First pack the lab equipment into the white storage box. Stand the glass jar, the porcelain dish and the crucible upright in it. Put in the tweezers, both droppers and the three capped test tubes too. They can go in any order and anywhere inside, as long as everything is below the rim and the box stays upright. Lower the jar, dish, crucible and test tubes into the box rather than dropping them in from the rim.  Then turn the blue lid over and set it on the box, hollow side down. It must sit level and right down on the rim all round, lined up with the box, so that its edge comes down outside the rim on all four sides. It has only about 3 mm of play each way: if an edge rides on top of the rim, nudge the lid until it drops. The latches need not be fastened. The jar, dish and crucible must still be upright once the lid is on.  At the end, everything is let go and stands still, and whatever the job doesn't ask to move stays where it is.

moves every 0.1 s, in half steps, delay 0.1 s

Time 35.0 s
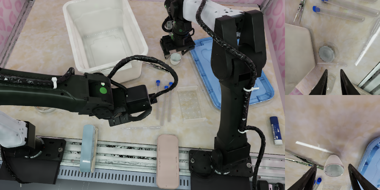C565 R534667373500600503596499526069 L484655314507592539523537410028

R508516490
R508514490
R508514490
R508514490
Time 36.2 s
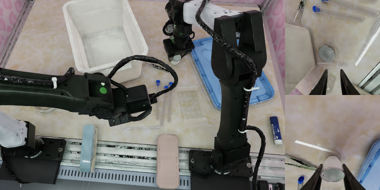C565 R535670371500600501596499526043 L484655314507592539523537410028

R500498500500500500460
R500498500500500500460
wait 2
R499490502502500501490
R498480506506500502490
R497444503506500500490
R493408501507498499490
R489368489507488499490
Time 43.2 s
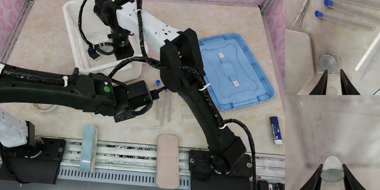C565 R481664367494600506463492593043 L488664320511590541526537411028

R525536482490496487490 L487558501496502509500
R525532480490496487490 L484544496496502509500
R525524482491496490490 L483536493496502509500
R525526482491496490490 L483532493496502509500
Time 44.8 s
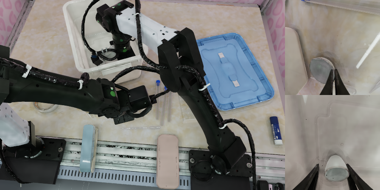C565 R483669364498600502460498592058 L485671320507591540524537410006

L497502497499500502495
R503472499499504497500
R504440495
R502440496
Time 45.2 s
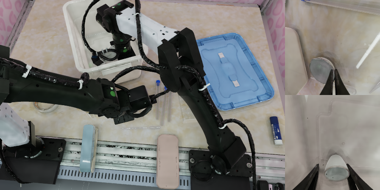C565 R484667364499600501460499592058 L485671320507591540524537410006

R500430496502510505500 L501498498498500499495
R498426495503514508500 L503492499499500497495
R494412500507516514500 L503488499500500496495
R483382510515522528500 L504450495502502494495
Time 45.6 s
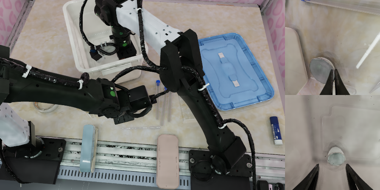C565 R484658364498600502463497593058 L485671320507591540524537410006

R480364511517528537500 L507414494502504494495
R491336507516532545475 L495376481500508500495
R503322503516534550475 L489350474500514504495
R526332495510534549487 L477344460500524511495
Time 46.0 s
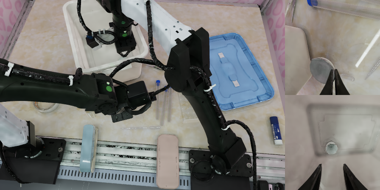C565 R484641365486599509475487596033 L486659319509592539523536410006

R539350488506532548500 L463354453499532519495
R541384489504528543500 L463372463500532517495
R535410493504522538500 L470382477499532513495
R526426495504518534500 L477392488501530507495
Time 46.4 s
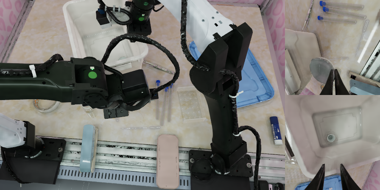C565 R495625362474596512492485599033 L484640313510593536508535407006

R522442500505516530500 L486392498504532502495
R525448502505514530500 L491390507504534495495
R528450501508514529500 L497388512506534491495
R536456506508514529500 L500398537506534490495
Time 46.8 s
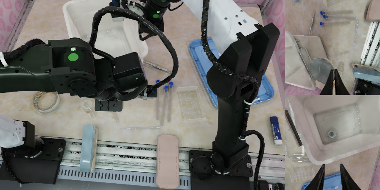C565 R503622360469594512501488599033 L484626314515593534494535407006

R540466508509516530500 L506412554507534488495
R524468510509512525500 L503438546506526491495
R525480512509512525500 L506448554506526490495
R526488515509512525500 L511456563509524489495
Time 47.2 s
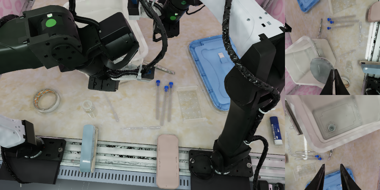C565 R512623360465593513510490599033 L484618322522592532486536408006

R515488510508508523500 L515462549507520488495
R522492515511512522500 L514466560509518489495
R520496519512512522500 L513470564509522489495
R529512514510514523500 L508476577509522489495
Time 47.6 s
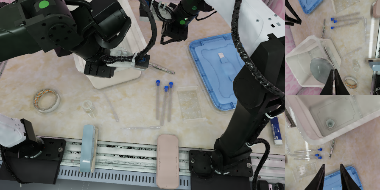C565 R519629359463592512516494598033 L483617330524592530479535409006

R535516521510518523500 L501480589511520489495
R529522525512518522500 L499490577507516492495
R522524526514518523500 L496500568504510495495
R514532529513516521500 L503492545505508493495
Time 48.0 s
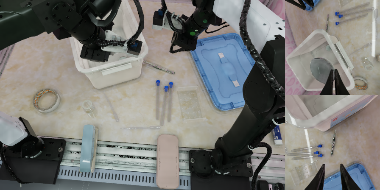C565 R528639359461591512526499597033 L478620343524593528476534409006

R507534531512514518500 L511482526507508492495
R499526534513512516500 L519472512508508490495
R490522530513510516500 L518472509508506490495
R484520528511508515500 L518472509508504490495
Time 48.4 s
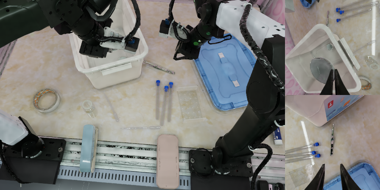C565 R531647359460591514531499595033 L477622345524593527475533409006

R481520525510506513500 L518472509508502490495
R481516525508504512500 L516474509508502490495
R480514522508504512500 L510482506507502494495
R479510515506502511500 L505490504
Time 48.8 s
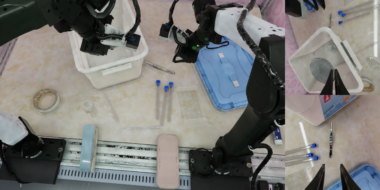C565 R531652360460590516533498594033 L479619346527592530475536410006

R479506509504500510500 L502492501
R478502506504500510500 L500494500
R479504504504498510500 L498496499
R478504502503498510500
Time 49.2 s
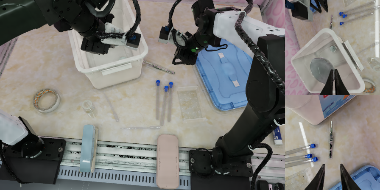C565 R531655359460590515534499594033 L479619347528591530475537411006

R478498506504498510500
R477492510504498510500
R478492511504498510500
R478492511504500510500
R478492511504500510500
R478492511504500510500
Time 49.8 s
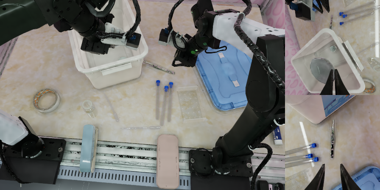C565 R531656359459590515533499594033 L479619347528591530475537411006

R481492510504500510500
R489494506503500508500
R494498504
hold
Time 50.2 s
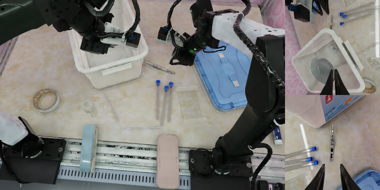C565 R529655360456588517533499594033 L479618347528591531475538411006

hold
hold
hold
L504508517501508498496
L509516532502516496496
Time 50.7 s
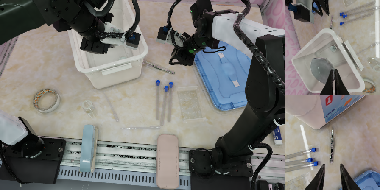C565 R528655360455588517533499594033 L479618347528591531475538411006

L507530551502520496496
L502548564501522498496
R495512517506504500500 L501568567497522501496
R486524535514508502500 L499578566495524502496
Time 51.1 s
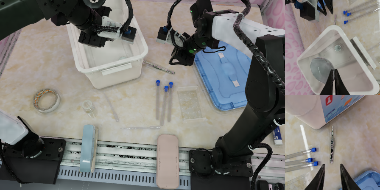C565 R528655360455588517533499594033 L478620355532589532469541414006

R479548537512510503500 L500580565496524500496
R473564534510510502500 L500578563496524500496
R475568524507508499500 L502578559496524498496
R478566517503504497500 L503580557496524498496
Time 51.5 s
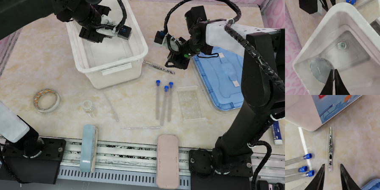C565 R524665361454587519536499593033 L475629366533590529462540417006

R486550514504502495500 L502586555496522498496
R494538510502502494500 L500590552498522499496
R499524508502502494500 L503596545497522501496
R501514507502502494500 L505598541499522502496
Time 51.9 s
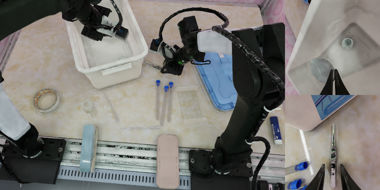C565 R522672361454587517536501593033 L474639375534590527455541421006

R504508506502502494500 L507600535500522500496
R504506506502502494500 L506602533500520500496
R505506504502502494500 L508604527498518499496
R504508506502502494500 L510604523498516499496
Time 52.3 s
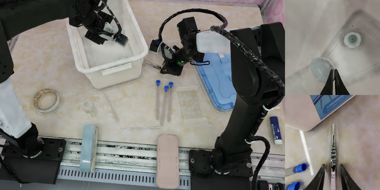C565 R522673361454587517536501593033 L474652381535590526448542425006

R504508506502502494500 L510602513494512500496
R504508506502502494500 L508600501492508499496
R504506506502502494500 L501588492489506500496
R505506504502500494500 L496578483487504499496
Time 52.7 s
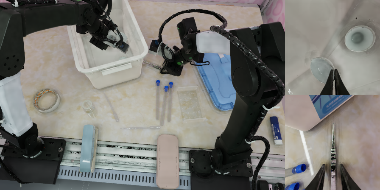C565 R522673361454587517537501593033 L475662383535590525445541428006

R505506504502500494467 L497560481487502499496
R505506504502500494467 L497550481487502499496
R503506503502500494487 L496542483487502499496
R503504503502500494493 L496542483487502501496
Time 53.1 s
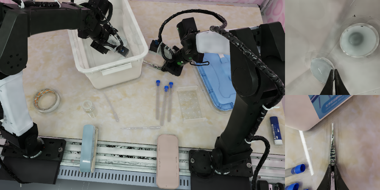C565 R522673362454587518537500593008 L475666382535591524444541428006

R503496503503500497493 L497544481487502501496
R504486506505502498493 L497544481487502501496
R508456507504502502493 L497542481487502501496
R511428509503504503493 L497542481487502501496
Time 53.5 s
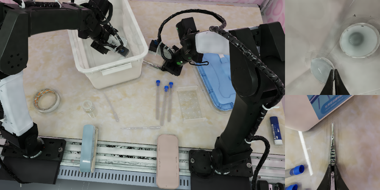C565 R522673362455587519536499593008 L474666382535591524444540428006

R513412510503504503493 L497542481487502501496
R519388512501510507493 L496536483487502499496
R527376513498518510493 L496522488492500499496
R532380507493520512493 L497512492
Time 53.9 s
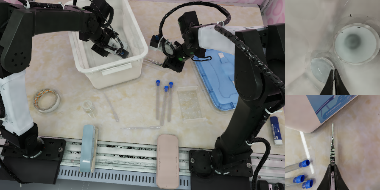C565 R524664363456588519539500592008 L474670381535591520444538426006

R519380501491524511493 L497510492496500500514
R504380495491528511493 L497510492497500503513
R496384494492528510493 L495510491497500503510
R492380499498528510493 L499494497
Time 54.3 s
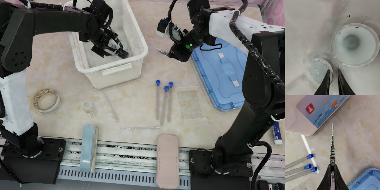C565 R527651364456588520551506586008 L474672380535592518444536426018

R487378505503528510493 L501480503503500499500
R484378507505528509493 L502472505505500498500
R474374515506532507493 L499434502505498498500
R466372521506534507493 L494394500505496498500
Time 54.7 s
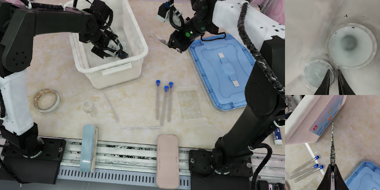C565 R524638367458587525561507579008 L474673379534592517444535425018

R458384518507530505493 L490370483502494496500
R458406513507526505493 L490354477500492496500
R460428508503522503493 L487362462493490495500
R472450506501518503493 L489398463491492496500
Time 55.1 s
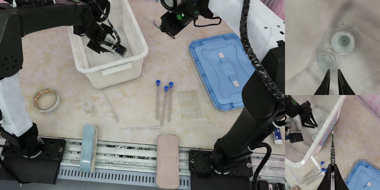C565 R516624369460585533570505572008 L472658376534593516445534424018

R471456508501516503493 L487410453486490497500
R467462506503514503493 L486408445483488493500
R458458509506512502493 L486394440484486491500
R464460509507508503493 L492396451489488491500
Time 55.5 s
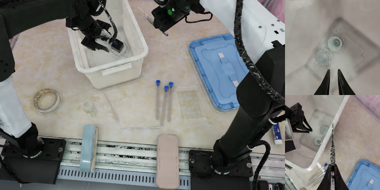C565 R512621369462586534573505568008 L470652369533594508447526419018

R459460509507510503493 L488396450490488487540
R455462510505512504493 L484402444489486485540
R452464511507510505493 L480408442489486485532
R440468510507510505493 L475406440490486481512
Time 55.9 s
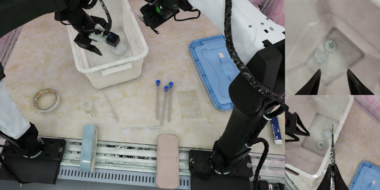C565 R504619370464586536575504566008 L468641363537593504452522415060

R437472511507510505493 L469410433490488481506
R449470514509510506493 L475430445492490484500
R450482512509506506493 L472436437490490483500
R452492513507504505493 L468438431488492482500
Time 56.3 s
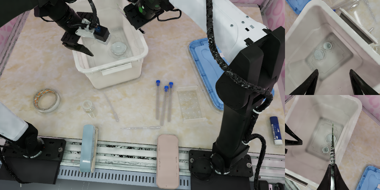C565 R493620369465586537576503565008 L464630355544590502459522411068

R460488518509502506493 L472450441491492485500
R471478518510502508493 L471446439492492484500
R487468516511502509493 L470448431490494481500
R492458519513504512493 L461454421487492479500
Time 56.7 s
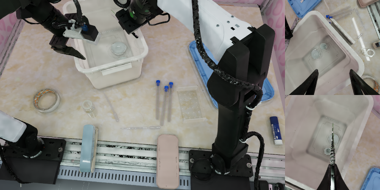C565 R489624369467588535576503565008 L459625347550587499465519408068

R492458519513502512493 L458454418488490478500
R493458517511502511493 L459466414489492478500
R494460515511502509493 L462478418489492478500
R494466509510500508493 L464494423489492480500
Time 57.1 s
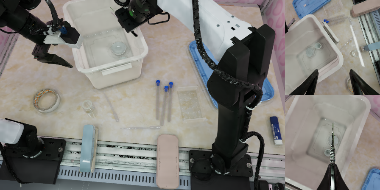C565 R489622370466586537576503564008 L451622338556583498473516405068

R498480504505500504493 L467506426489492480500
R503486499 L472518437492494482500
R502488496 L478528443495494481500
R502488496 L482536454498492484500
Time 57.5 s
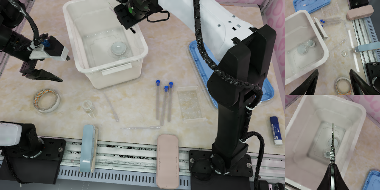C565 R488620372464585539577503564008 L444627327563578497482511402068

R502490496 L485542462500492485500
R502490496 L495548474502490486500
R502494496 L503552482502488486500
R502498496 L514552493505488489500
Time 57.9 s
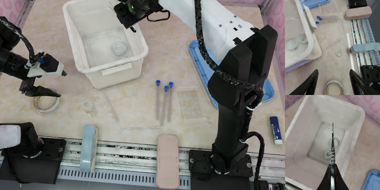C565 R488618372463584540577503564008 L441638321567574496489505401068

R502502496 L520544504508488490500
R502504496 L521532513509490493500
R502504496 L521520506505494493500
L519510501500498494500
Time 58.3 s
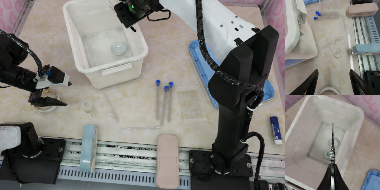C565 R488618371464584540577503564008 L443647320568573500494505400068

L517506494499500493500
L517504490496502494500
L516504487496502494500
L514502486493502495500
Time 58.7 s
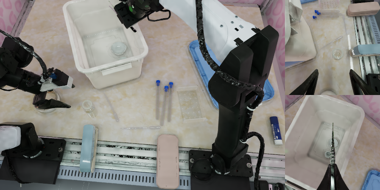C565 R488618371464584540577503564008 L444649318568573498493504400068

L514502486493502495500
L514504486493502495500
L511500489496502494500
L509496493
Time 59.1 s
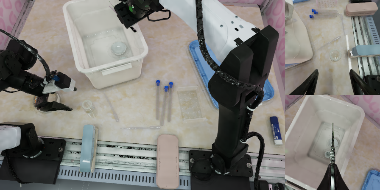C565 R488618371464584540577503564008 L445651317568573495492501400068

L508492497
L508490497
L508492497
L508492497
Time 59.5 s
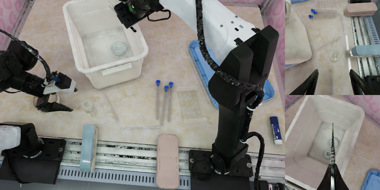C565 R488618371464584540577503564008 L446651317569572495492501400068

L506492496
L503494497
L503496497
L502496496
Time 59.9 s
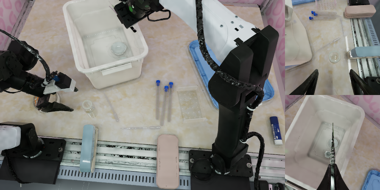C565 R488618371464584540577503564008 L446651317570571495492501400068

hold
hold
hold
hold
